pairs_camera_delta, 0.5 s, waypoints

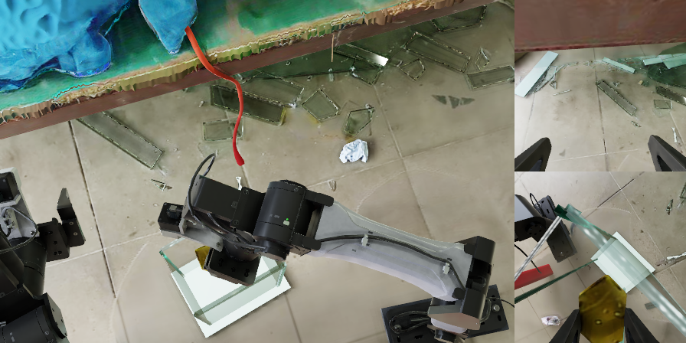R -52 126 1018, -36 36 86, 25 -85 46, 41. L -316 45 983, -15 -64 75, 98 -19 4, 92. Camera 1321, 0 -25 -97

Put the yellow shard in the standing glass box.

R: position x=+0 y=-5 z=-16 rotation rx=+1.5 ry=-3.3 rz=+0.3 grip=-6 | L: position x=+0 y=+0 z=+0
